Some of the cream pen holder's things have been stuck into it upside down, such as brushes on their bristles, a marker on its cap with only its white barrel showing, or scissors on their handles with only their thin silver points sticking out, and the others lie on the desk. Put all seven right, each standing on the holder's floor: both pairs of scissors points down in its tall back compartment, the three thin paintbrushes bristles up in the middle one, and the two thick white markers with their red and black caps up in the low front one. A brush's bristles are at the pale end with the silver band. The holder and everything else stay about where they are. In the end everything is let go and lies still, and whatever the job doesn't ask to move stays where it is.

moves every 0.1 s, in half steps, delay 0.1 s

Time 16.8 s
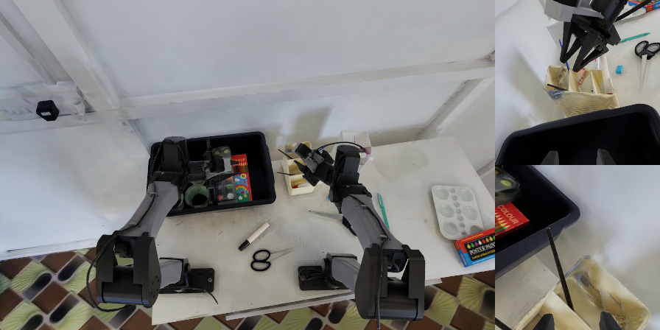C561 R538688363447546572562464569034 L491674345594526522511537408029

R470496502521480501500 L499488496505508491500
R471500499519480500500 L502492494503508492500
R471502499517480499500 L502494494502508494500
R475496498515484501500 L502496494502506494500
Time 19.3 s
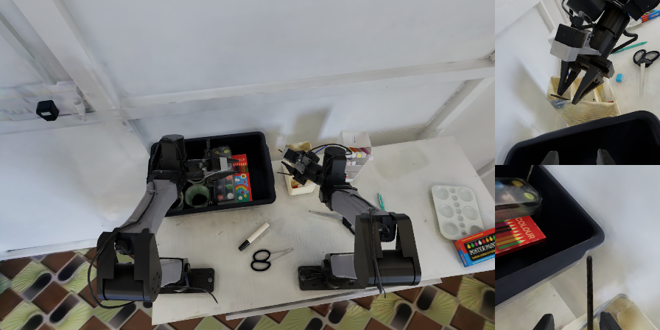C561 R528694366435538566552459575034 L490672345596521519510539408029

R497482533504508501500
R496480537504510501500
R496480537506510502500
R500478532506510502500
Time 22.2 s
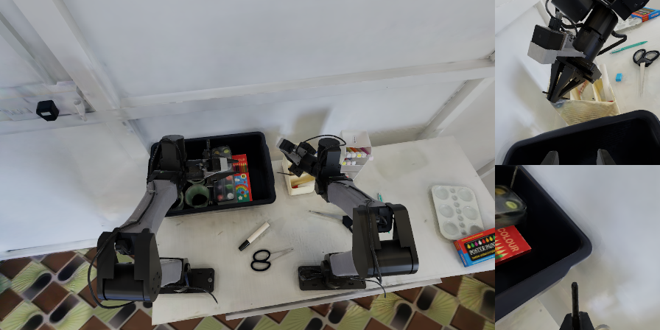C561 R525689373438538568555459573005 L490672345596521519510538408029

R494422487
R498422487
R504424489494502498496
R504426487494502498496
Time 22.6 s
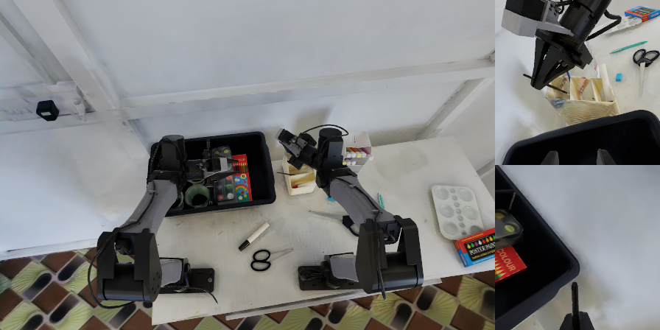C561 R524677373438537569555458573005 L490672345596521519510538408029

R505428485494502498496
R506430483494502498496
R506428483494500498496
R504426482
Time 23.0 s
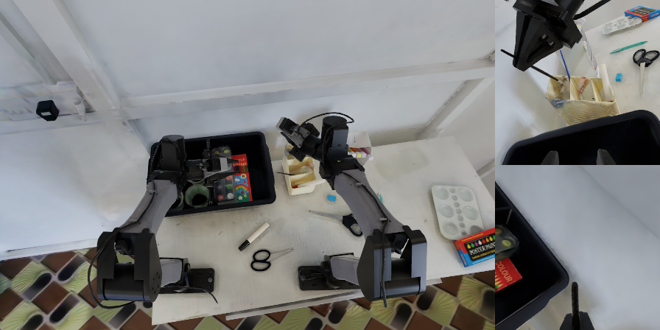C561 R524666374438538569555459573005 L490672345596521519510538408029

R504446480
R505470479
R505488479
R504490480
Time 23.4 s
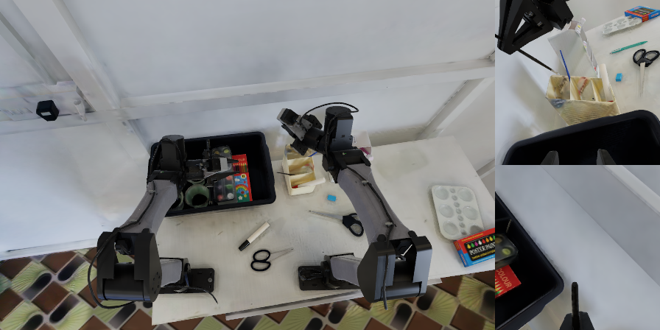C561 R524660374438539568555460573005 L490672345596521519510538408029

R503484484
R503482484
R504480489
R503484492
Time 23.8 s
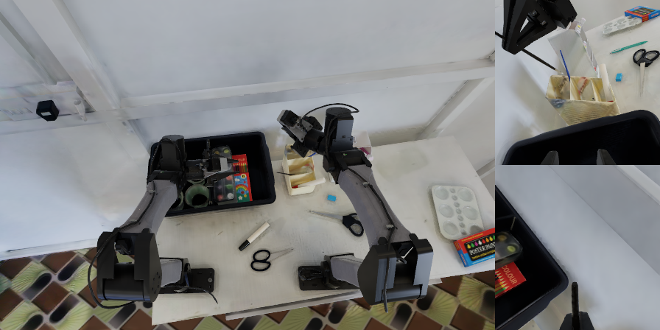C561 R524660372438540567555461574005 L490672345596521519510538408029

R503492499
hold
hold
hold
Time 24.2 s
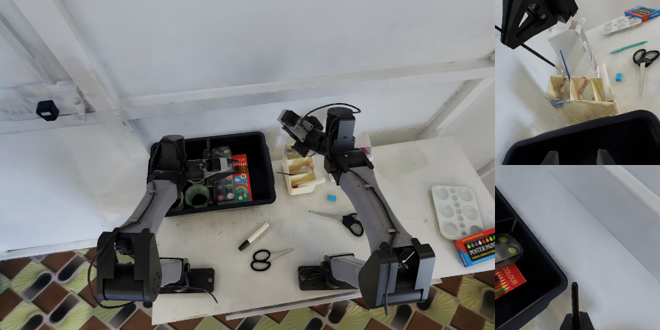C561 R524658372438540568555460574005 L490672345596521519510538408029

hold
R500504481497500495496
R500508462493498489496
R503516435487498483496
R503528417482496477496
R503536421479496476496
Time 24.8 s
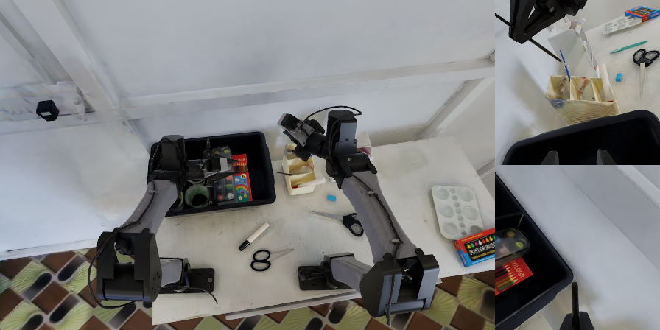C561 R524658366439544566553460575005 L490672345596521519510538408029

R508552420474496472496
R512566420470496471496
R512566420470496471496
R515568418470494469496
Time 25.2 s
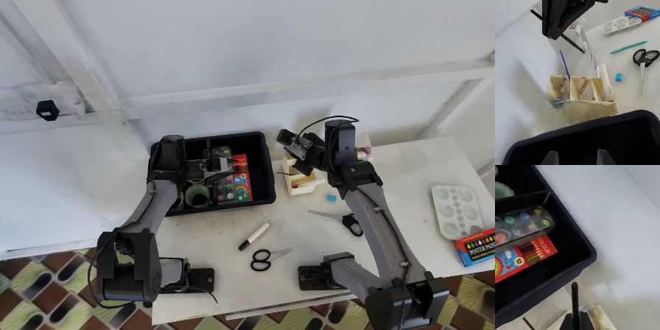C561 R525662354443557560546461580005 L490672345596521519510538408029

R515576418467492466496
R515574431470494471496
R517580432468492468496
R520584429467492466496
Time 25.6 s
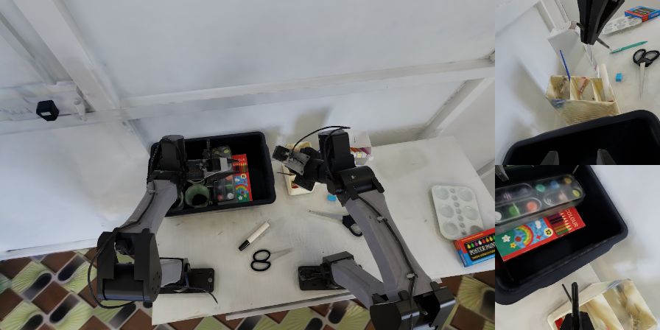C561 R525669344450570550538466586005 L490672345596521519510538408029

R517578436470492469496
R520586433468492468496
R524594428465492465496
R522590434468492468496
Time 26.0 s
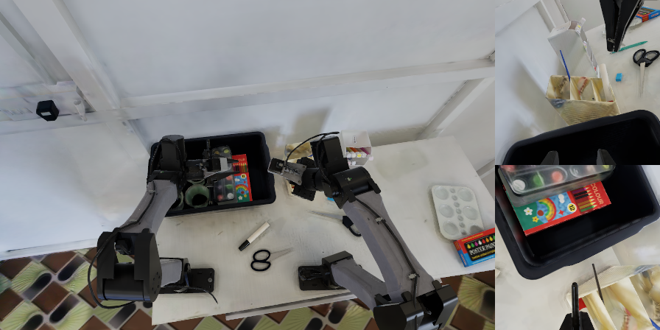C561 R527676336457581541530470591005 L490672345596521519510538408029

R524594434469490466496
R527600433468490464496
R524594436470490464496
R525600437468488464496
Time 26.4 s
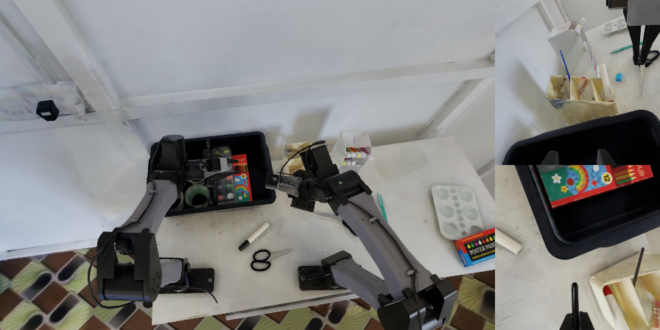C561 R528685329466589530521476595005 L490672345596521519510538408029

R527606437467488461496
R528602442468490464496
R529602440468488462496
R531600439470486463496
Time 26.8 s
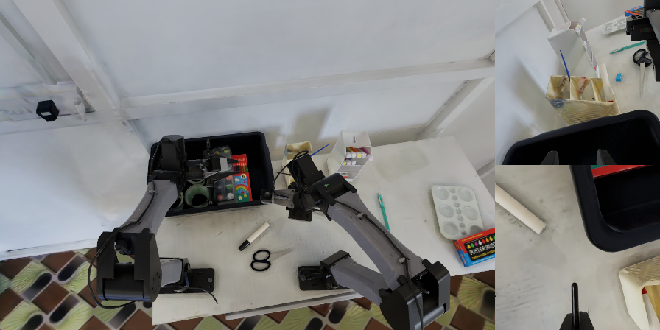C561 R529696322477596518512484598005 L490672345596521519510538408029

R532596441472488463496
R532592449475490468496
R530584462481492475496
R526578467484494478496
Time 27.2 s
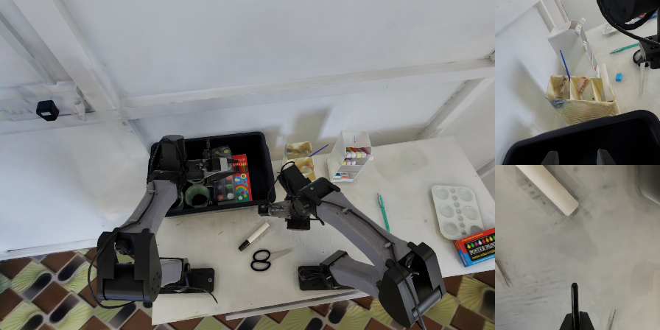C561 R531707316490599507504493600005 L490672345596521519510538408029

R523570468487492481496
R520562471489494484496
R522554473489494484496
R522546473488496485496
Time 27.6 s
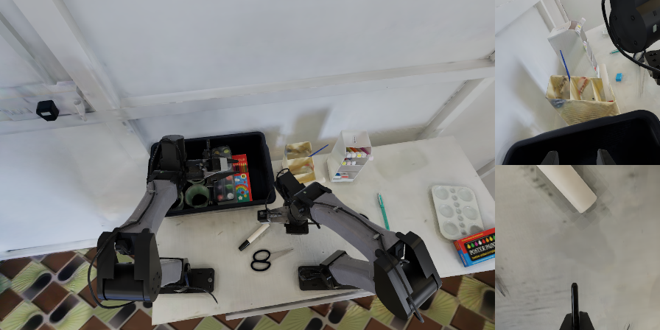C561 R531714314494600505501495600005 L490672345596521519510538408029

R522544473490496486496
R522544473489498488496
R524546472489498488496
R523546474489498488496
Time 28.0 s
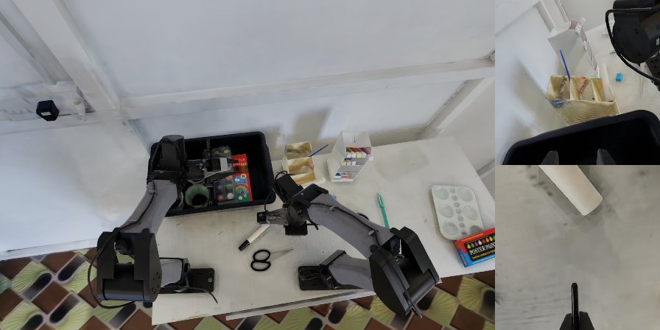C561 R531717314495600505500495600005 L490672345596521519510538408029

R523544474489498488496
R522538473489498488496
R522532473489498488496
R524528472489498488496
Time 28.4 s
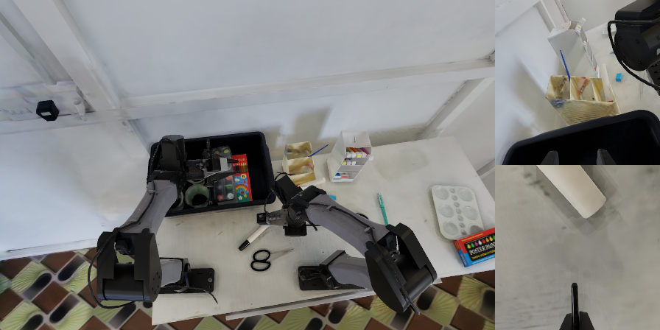C561 R531719315495600505500495600005 L490672345596521519510538408029

R525528470489498488496
R525528470487498487496
R525528470487498487496
R521522475489498490496
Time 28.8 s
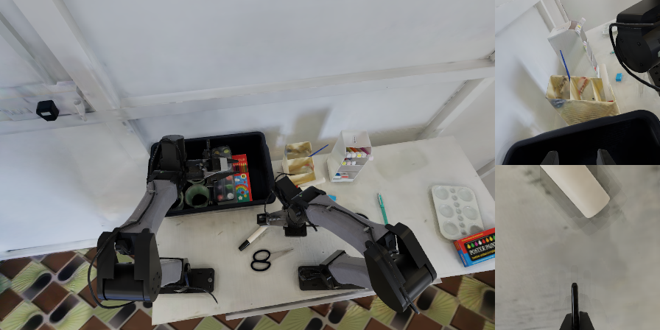C561 R532721314496600504500496600005 L490672345596521519510538408029

R515512482494498494496
R508504490497498497516
R504502493497500497516
R503500497498500499513
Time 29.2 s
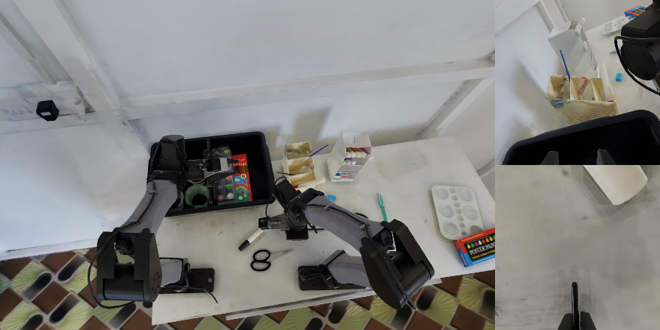C561 R534723312500600501499499600013 L490672345596521519510538408029

R503500497
R503500497
R503500497
R503500497
R503500497
hold
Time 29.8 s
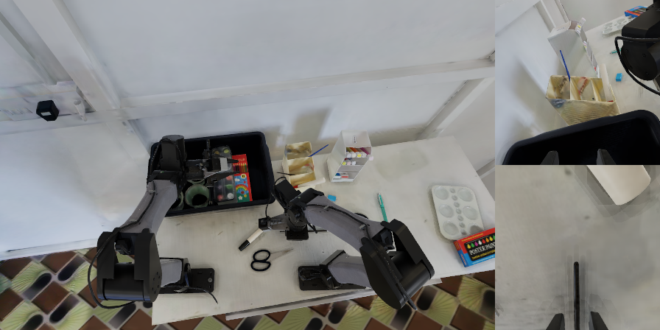C561 R534723311500600500498500600020 L490672345596521519510538408029

hold
hold
hold
R500486500
R499474502
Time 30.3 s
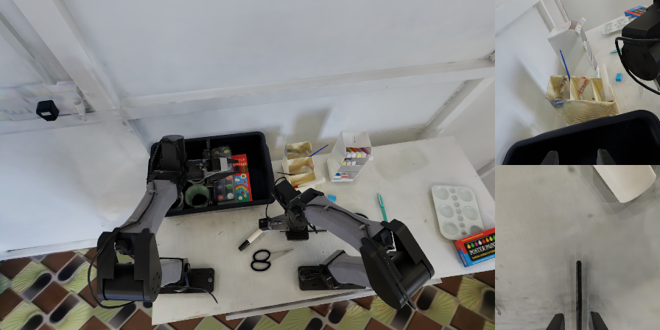C561 R534723311500600500498500600020 L490672345596521519510538408029

R501436515505496497500
R499400534511494499500
R509382568525484496500
R528388585532478487500
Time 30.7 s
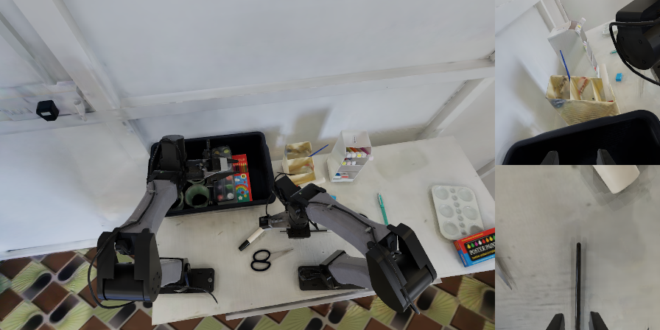C561 R534715313501600501496499600020 L490672345596521519510538408029

R548402596533474477500
R555408607535470472500
R548420607532472473500
R542432601525474475500
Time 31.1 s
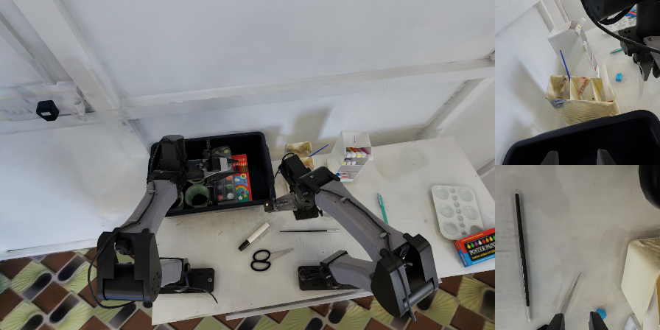C561 R540701327509598517485484598020 L490672345596521519510538408029

R538442595520478477500
R526454574516484484500
R523454575517486487514
R523454584519486487514
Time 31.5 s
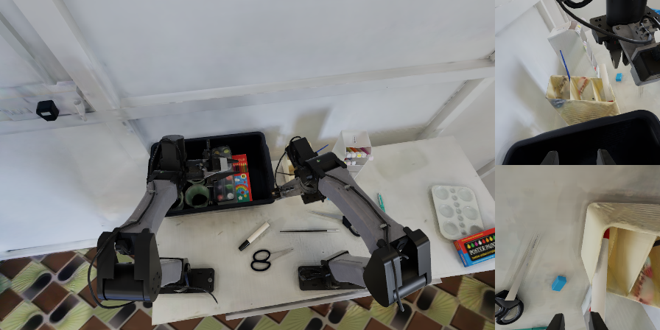C561 R546694338517595525474480594023 L490672345596521519510538408029

R528448600522488486507
R519454587520492490500
R514458589520490490500
R512462590520490490500
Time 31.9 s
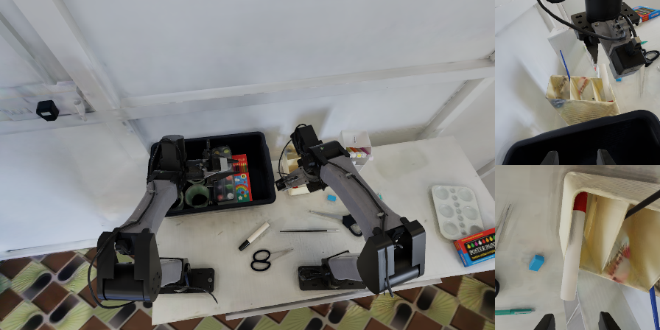C561 R550690346521594528468480592033 L490672345596521519510538408029

R512462597520492490500
R511462592520494492500
R509464581519496494500
R507468572519496494500
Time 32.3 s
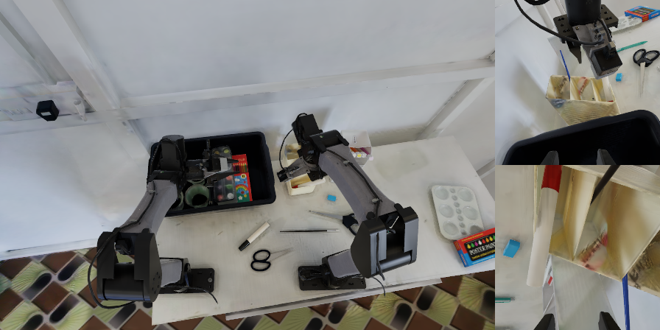C561 R552688355525592531462480590033 L490672345596521519510538408029

R508472564518498496500
R507474559516498495500
R506472559518500498500
R504472558518500498500
